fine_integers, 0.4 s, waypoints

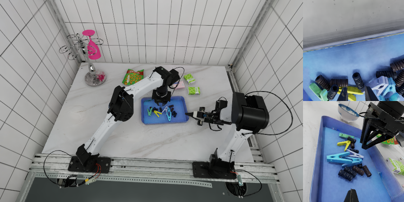R 285 -193 52, 26 95 -18, 88 -15 46, 0. L 351 -42 48, -1 0 -100, -10 -100 0, 23. Camera -176 -15 833, 57 3 -82, 5 -100 -1
28464,-19277,5185,-13106,-16252,-15948,0,35062,-4151,4850,-31340,1554,111,2251

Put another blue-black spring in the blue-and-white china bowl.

28451,-19458,4122,-13659,-16456,-15539,0,35044,-4159,1556,-31376,1559,54,2235
